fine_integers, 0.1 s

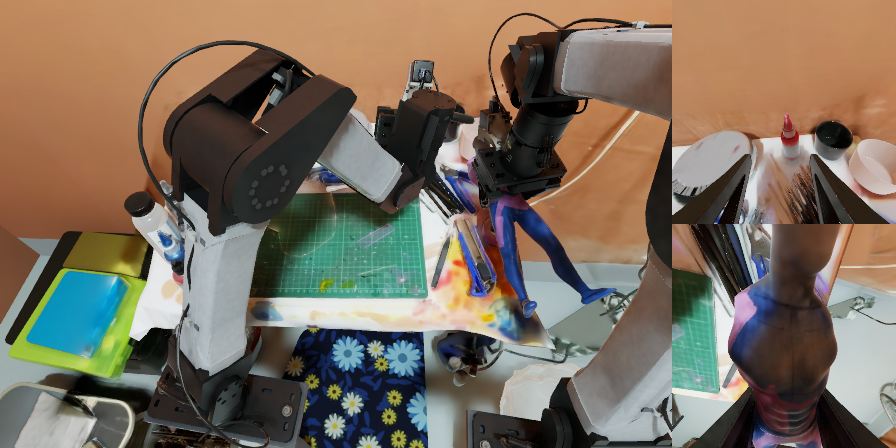R 338 -151 83, 7 3 -100, 33 -95 0, 55. L 483 10 122, 96 12 -24, 9 -99 -13, 62. Camera -79 -3 569, 57 17 -81, 17 -98 -9
33831,-15100,8305,-30810,-5167,-1107,5500,48296,967,12218,-23519,57,-18338,6159

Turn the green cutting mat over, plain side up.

33821,-15104,8293,-30801,-5196,-1103,3008,49023,362,13029,-23581,2169,-17157,6170
